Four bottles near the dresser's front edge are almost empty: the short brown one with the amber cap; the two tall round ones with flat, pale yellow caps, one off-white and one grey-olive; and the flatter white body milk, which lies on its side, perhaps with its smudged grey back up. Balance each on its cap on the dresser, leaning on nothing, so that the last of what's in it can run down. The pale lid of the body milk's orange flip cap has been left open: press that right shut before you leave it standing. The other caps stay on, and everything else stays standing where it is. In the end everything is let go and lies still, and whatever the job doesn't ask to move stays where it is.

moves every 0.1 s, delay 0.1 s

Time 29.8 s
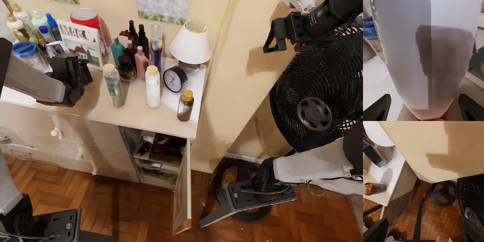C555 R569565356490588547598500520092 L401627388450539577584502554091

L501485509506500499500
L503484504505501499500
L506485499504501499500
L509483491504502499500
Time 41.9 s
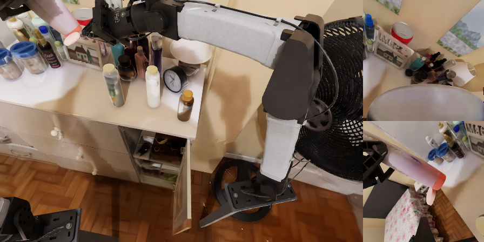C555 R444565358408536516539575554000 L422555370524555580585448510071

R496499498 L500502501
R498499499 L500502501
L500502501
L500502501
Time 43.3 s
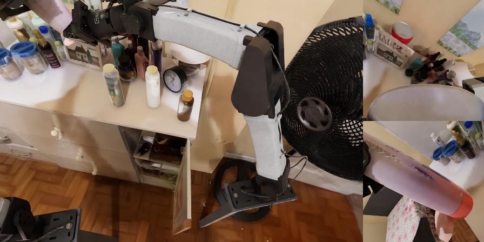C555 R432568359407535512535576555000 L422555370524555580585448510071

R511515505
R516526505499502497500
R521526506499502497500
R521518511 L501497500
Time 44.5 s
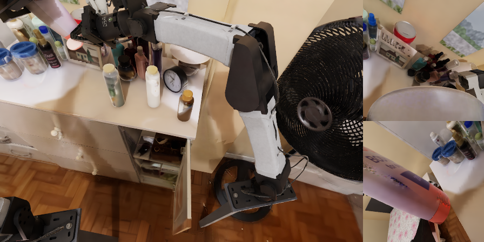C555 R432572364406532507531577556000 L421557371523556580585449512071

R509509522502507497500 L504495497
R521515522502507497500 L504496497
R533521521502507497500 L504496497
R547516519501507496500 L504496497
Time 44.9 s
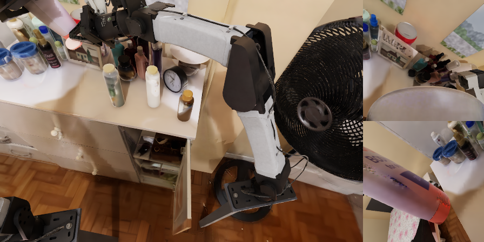C555 R432572364405531506529577557000 L420557371522556580585449512071

R558509519500508494500 L503495498
R548508521500509494500 L498495500
R534509521500508495500 L494496500502497502490
R520511515500506495500 L494497501501497502490
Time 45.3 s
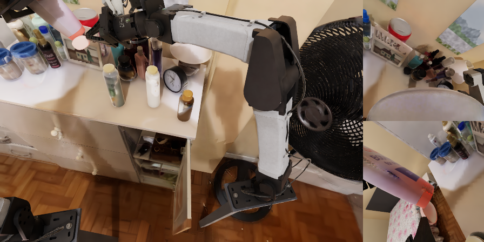C555 R443573367406532509531577556000 L423556370527555579584447508071

R513505506501504497500 L494503504500498502490
R511503504502503497500 L493508506498498502490
R511503504501503498500 L494508506498498502490
R509498502 L495508506
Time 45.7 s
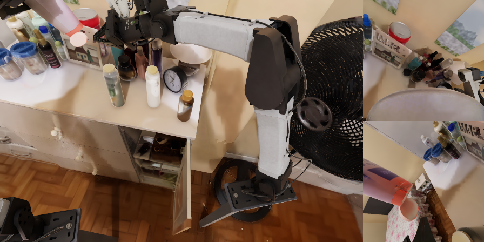C555 R445576369407535511535577554000 L423554369526554580585447508071

R507494502 L497508505
R506490502 L498507505
R504492502 L499504503
R502497501
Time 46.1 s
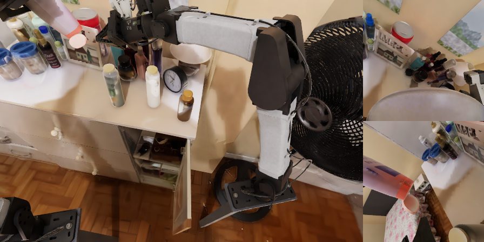C555 R447575369407535513536576554000 L422556370524555580585448510071

R500502500
R500504500
R500504500
R500502500
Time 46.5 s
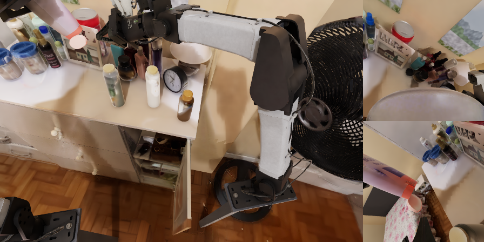C555 R447574369407535513536576555000 L422556370524555580585448510071

hold
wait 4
R499501501500500500540 L498504502503500501490
R499501501500500500540 L495510504505500502490
R501502498499503497540 L489533506509501506490
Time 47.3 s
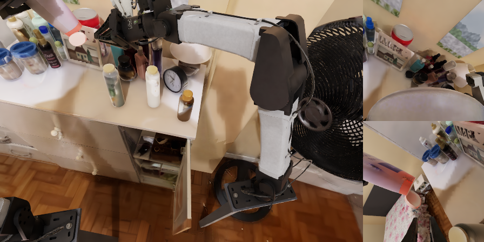C555 R447575369407535513536576554028 L421555372523552582586449508071

R502502496499506494540 L484555505511501509490
R504503489498514486540 L481566504513501512490
R506497483499520481523 L481569503514501514490
R504490477505525477508 L483567501513502514490
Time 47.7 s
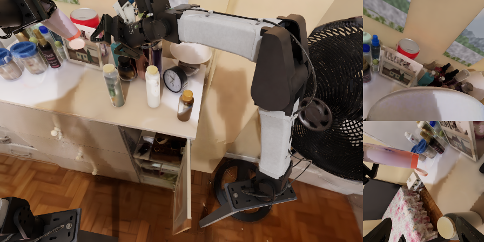C555 R450582368415550518552572546086 L414568378517535592591458499071

R504483479511528476500 L485566502511501514490
R506489484518530474500 L487569504506501513490
R508499490523531473500 L489573504503501511490
R505517496527531473500 L491564502502501510490
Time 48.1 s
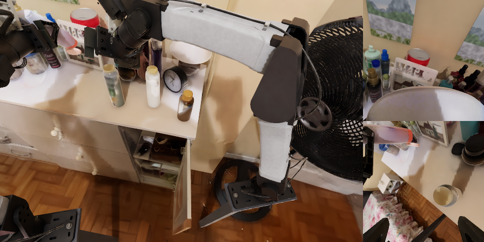C555 R452584356441572537581548535091 L407582382512516598596474492071

R502537500530530473500 L492556500502500509490
R501549504529527475500 L494549498501500508490
R502546505528524479500 L495546498501500507490
R503530507524519486500 L496544497500500506490
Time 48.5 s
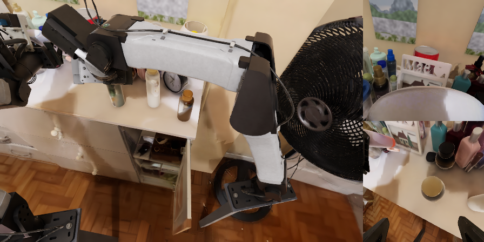C555 R451595352473570566596515523091 L403594385510507599599486491071

R503518506519514492500 L496543497500500505490
R501507504513509496500 L497541496500500505490
R499505501508506498500 L496540497500500505490
R497508498505503498500 L498537496498500504490
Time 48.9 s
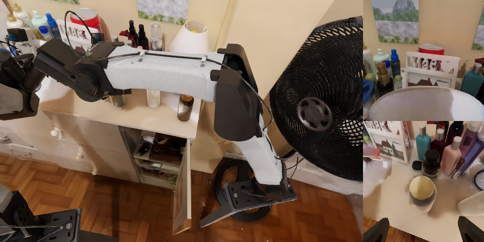C555 R452599355488559580599504512091 L400603387508499600600494492071

R495510497503502498500 L499532496498500503490
R495510496502501498500 L500528491
R494511495 L501529486
R494508496 L501530480495501500490
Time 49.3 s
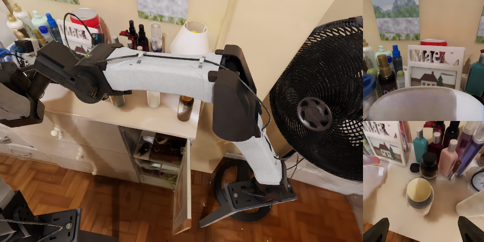C555 R452600355490558581599502511091 L399608387507497600600498493071

R496502498 L502533476492501499490
R499497500 L503529475490501499490
R500496501 L504526475488501499490
R500498500 L504522474487501500490
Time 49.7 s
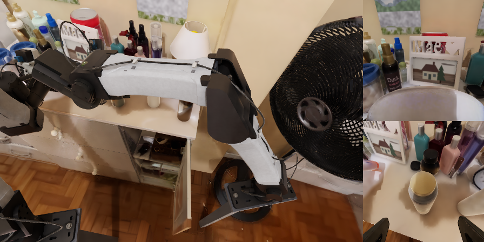C555 R451602354491557581599501510091 L398614382507501600600499493071

R500498500 L504523472486501500490
L505519478489501500490
L505510484494502500490
L506507487496501499490
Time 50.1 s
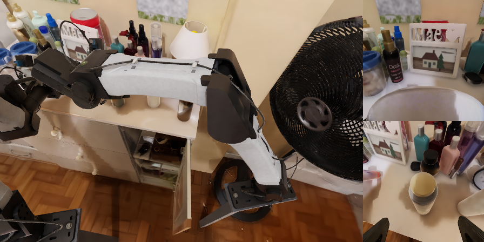C555 R451602354491557582599501510091 L397618378507510599600499493071

L506507488496501499490
L505507488496501499490
L505507488496501499490
L504507491496501499490
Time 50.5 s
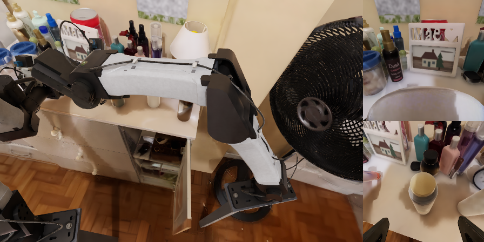C555 R451602354491557582599501510091 L398618376507511599600499493071

L503507494497501499490
L503506496
L502507497
L502506498
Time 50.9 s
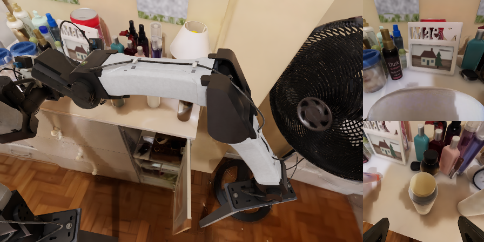C555 R451602354491557582599501510091 L398618375508512599600499492071

L502506499
L502506499
L502506499
L502506499
L501506499
L501505499
L501505499
L501505499
L501505499
L501504499
L501505499
L501504499
L501504499
L501503500
L501503500
L501503500
L501503500
L501503500
L501503500
L500503500
L500503500
L500503500
L500503500
L500500506491500500490
L501496513484499501490
L501494519477499502490
L502495521475499504490
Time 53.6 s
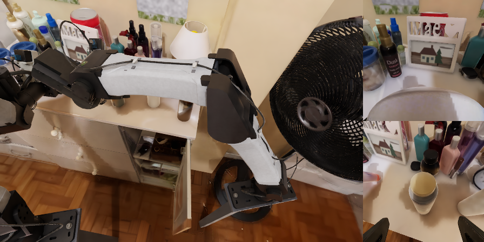C555 R451602354491557581599501510091 L398617377509524597600496492071

L502497523474498505490
L503499523474498506490
L503503523475498506490
L502505523476498506490
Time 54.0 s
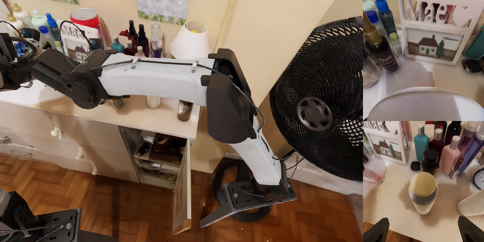C555 R451602354491557581599501510091 L399615384510555583600495492071

L500508520481498506490
L500510516486498506490
L499512511492498505490
L498513508495497504490
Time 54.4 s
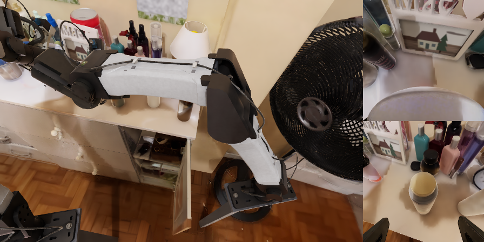C555 R451602354491557581599501510091 L400616389509572568600496492071

L497512505499497503490
L497510502501497503490
L497508497505497502490
L497504493508497502490
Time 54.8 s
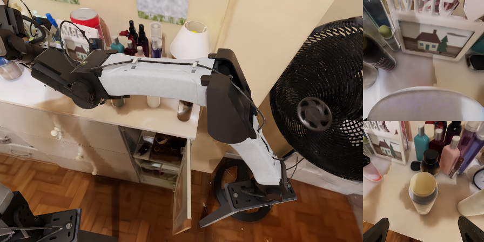C555 R451602354491557581599501510091 L400616390508571570600497492071

L497504492505497501490
L496504495501497501490
L496504496
L496504497
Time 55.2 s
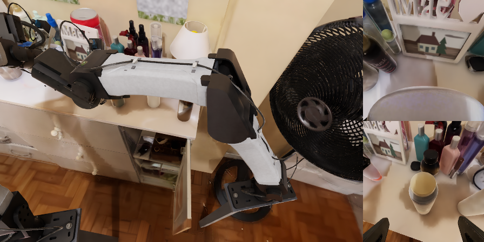C555 R451602354491557581599501510091 L400616389508566574600498491071

L496504497
L496503497
L496504498
L496504498
L496503498
L496503498
L496503498
L496503498
L496503498
L496504497499497501522
L496503498499497501522
L496503498499497501518
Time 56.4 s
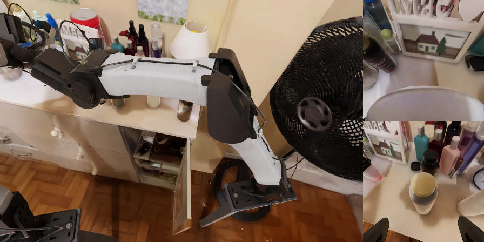C555 R451602354491557581599502510091 L400619387508569572600497491082

L493480510506497503500
L493480509506497503500
L494480509506498502500
R499503505 L495478505506499502500
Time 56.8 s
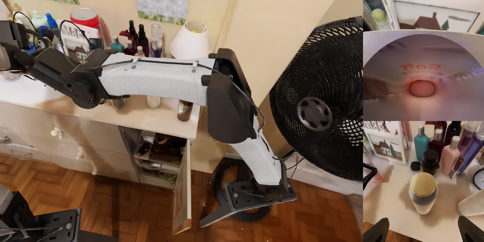C555 R451602354491557581599502510091 L400622386507571570600496493091

R499505511 L497476501505499501500
R498512522 L497468490505499501500
R497519531 L497459480505499501500
R500526535 L495449464509501502500
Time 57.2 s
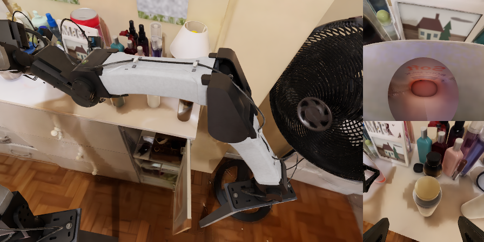C555 R450601356488556582599505511091 L400620385506571570600497495091

R500533532499500495500 L490446455513503503500
R498536521499499494500 L486452449520508507500
R497538514498499493500 L486458449525513510500
R499535508497499493500 L491470453523515512500
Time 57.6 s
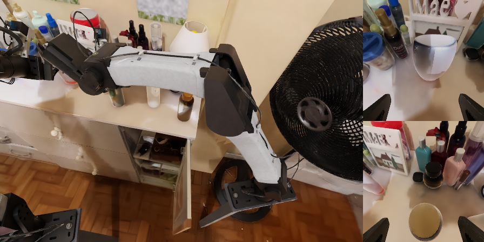C555 R450601365487554583599507511091 L394606371503560580600502495091

R500532507497500494500 L497478460520516512500
R500529507498500495500 L504483472515515511500
R500528507498501495500 L507486480510512509500
R500528507498501495500 L508487489507510506500
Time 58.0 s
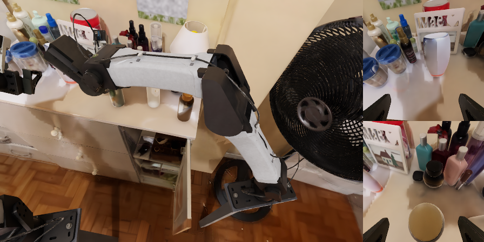C555 R449602365487555583599506512091 L390602359505544590598513488091

R501528507498501495500 L507487493506507504500
R501523505498501496500 L505489495505505503500
R500511503 L505490495504504503500
R499502501 L504490495503503503500
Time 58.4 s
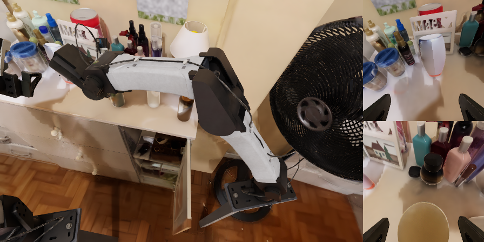C555 R450609367490557582599501511091 L391601358508542590598516484091

R499498501 L503489496503503503500
R499498500 L503491497503503502500
R499498500 L502497498
R499498500 L501500499
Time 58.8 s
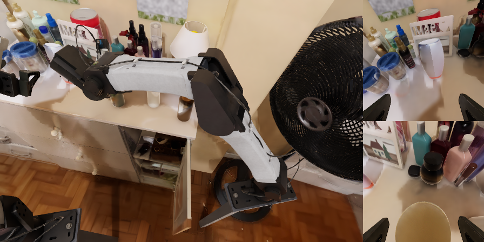C555 R450610367490557582599501511091 L392598357509540591597518482091

hold
hold
hold
hold
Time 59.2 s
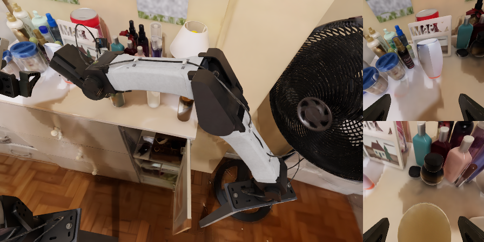C555 R450609367490557582599502511091 L392598357510539591596518481091

hold
R499500500500500500460
R499500500500500500460
R500500500500500500460
R500500500500500500460
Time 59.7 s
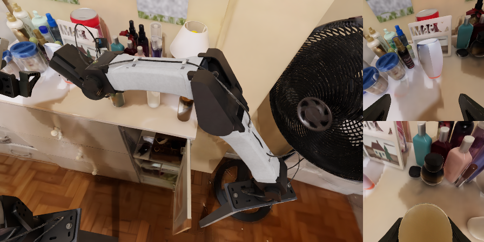C555 R449609367490557582599502511049 L392598357510539591597518481091

R500500500500500500460
R500500500500500500460
R500500500500500500460
R500493500 L504496497
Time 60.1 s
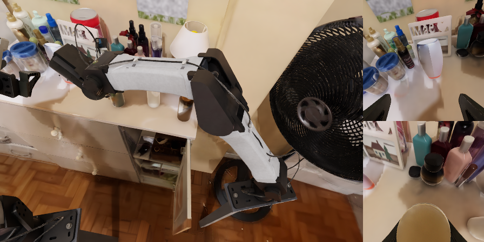C555 R449609367490557582599502511046 L392598357510539591597518481091

R500486500 L508491494501502500500
R501471501499500503490 L520480486501505501500
R500456502498500507490 L531473479502509500500
R500452505493501516490 L544465473505513501500
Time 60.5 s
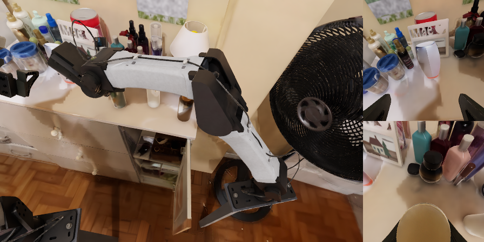C555 R450608366491561579599498512046 L394594354511539591596518481091

R501453507489503524490 L554463469506517502500
R502460504482504531490 L559476470506520503500
R500456499477505537490 L558487472507522504500
R495448492474506542490 L554511480508522505500
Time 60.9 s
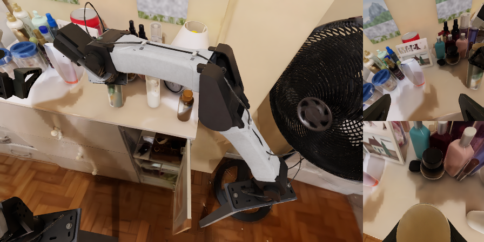C555 R451606368485571569599514508046 L409581344524532592592524468091

R491445487472507543490 L550526485509522507500
R488448482470508542490 L541537492508520508500
R485452480469508540490 L534539496508517508500
R485453480471507535490 L525533499505513506500
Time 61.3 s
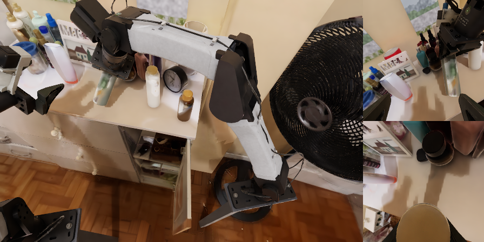C555 R450601368465581548589545489046 L423586340540521589581538454091

R486450480474506532490 L519530499500509504500
R488449484481504527490 L512519499499506502500
R491452486487503522490 L508511500499504501500
R493452490494501517490 L506509500498503500500
